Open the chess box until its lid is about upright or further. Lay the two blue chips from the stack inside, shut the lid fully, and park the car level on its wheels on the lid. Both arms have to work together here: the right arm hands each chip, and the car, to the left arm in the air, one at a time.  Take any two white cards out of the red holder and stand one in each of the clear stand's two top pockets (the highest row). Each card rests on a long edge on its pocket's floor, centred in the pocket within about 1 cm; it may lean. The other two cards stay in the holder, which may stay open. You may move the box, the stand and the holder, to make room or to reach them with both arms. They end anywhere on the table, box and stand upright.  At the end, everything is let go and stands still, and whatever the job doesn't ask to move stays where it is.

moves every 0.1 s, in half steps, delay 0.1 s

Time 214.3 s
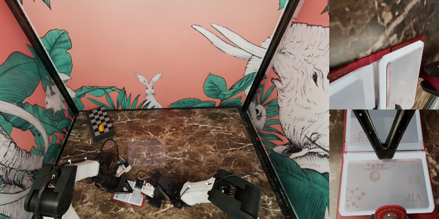C546 R471717318432570520525498597021 L456719323568571485570430485016

R504504499
R504504499 L504500500
R504504499 L508500499
R504504499 L512500498
R504504499 L515500499
R504504499 L512500498
R504504499 L508502499
R504504499 L506502498
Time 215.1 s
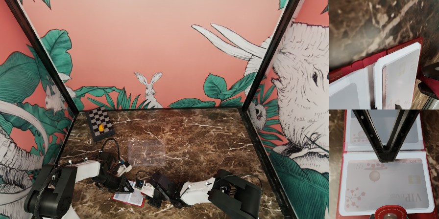C546 R471717318432570520525497597021 L457718323568572485570430485016

R504504499 L506502498
R504504499 L505502496
R504504499 L503502497
R504504499 L503502497
R504504499
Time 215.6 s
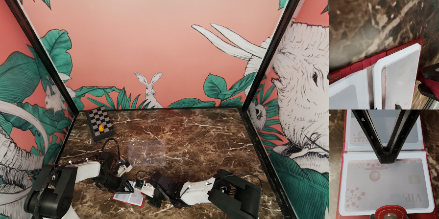C546 R471717318432570520525497597021 L457719323568572486570430486016

R504504499
R503504497
R504504499
R504504499
R504504499
R502502499
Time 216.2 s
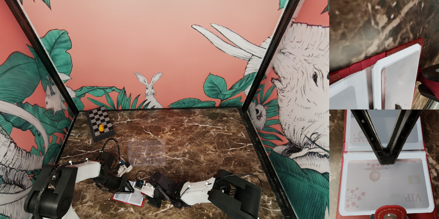C546 R471717318432570520525497597021 L458719323568572486570430485016

R502502499
hold
L504500499
L506500498
L509500496
L511500496
L508500499
L506500500
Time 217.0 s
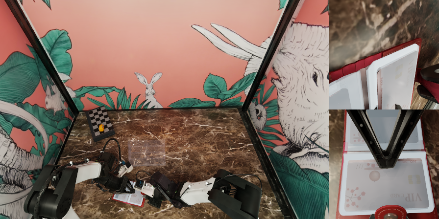C546 R471717318432570519525497597021 L458719322568572486570430486016

L506498500
L506500498
L504496500500502494500
L504492500499502487500
L504490499498502484500
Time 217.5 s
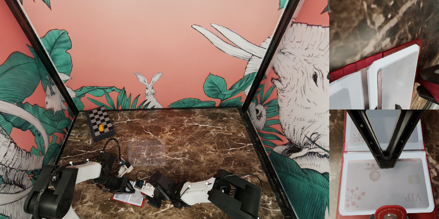C546 R471717318432570519525497597021 L458719322568572486570430486016

L504486499496502478500
L506484498495502474500
L506484498492502473500
L506486498494502479500
L507486497494502485500
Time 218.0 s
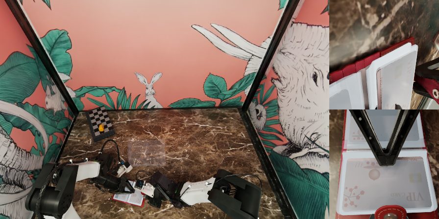C546 R471717318432571519525497597021 L458718322574565485564424486016

L507488497496502489500
L504490499496500491500
L504490500496500491500
L504492499495500491500
L504494500495500493500
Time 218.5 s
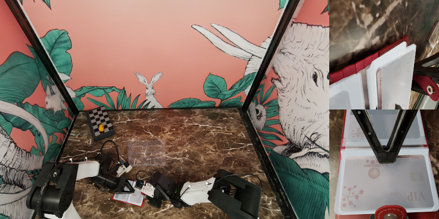C546 R471717318432571519525497597021 L458717322576563484561422487016

L504496500
L504496499
L504496499
L502498499
hold
hold
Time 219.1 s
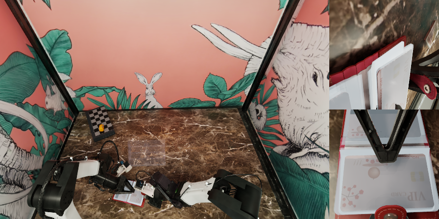C546 R471717318432571519525497597021 L459717322577561484560421488016

hold
hold
R497498499
R496498500 L500500500500500500484
R496496500 L500502500500500500484
R496498500 L502504499
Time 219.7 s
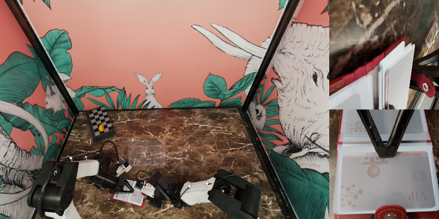C546 R472717318433572519525497597021 L458717323578561484560421487004

R496496500 L500504500
R496496500 L500506500
R496496500 L500508500
R496496500 L498506501
R496496500 L498506501
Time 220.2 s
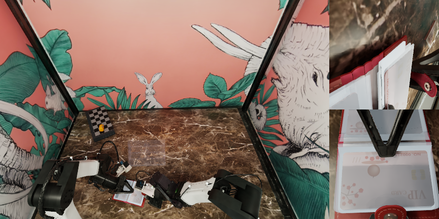C546 R472718318433572519525497597021 L458717323578561484559421487004

R494496500 L498506501
R492494501 L498506501
R490492502500500506490 L498506501
R490492502500500506490 L498504501
R490492502500500506490 L498504501
R490492502 L498504501
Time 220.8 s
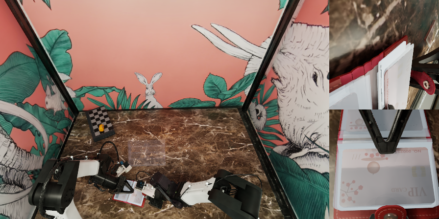C546 R473718318434573519525497597021 L458717322578560484559420487004

R490492502 L498504501
R490492502 L498504501
R490492502 L498504501
R490492502 L498504501
R490492502 L498504501
R490492502
R490492502
R490492502
R490492502 L498500501501500502514
R490492502 L500498500501500502507
R490492502
R492492501 L500498500
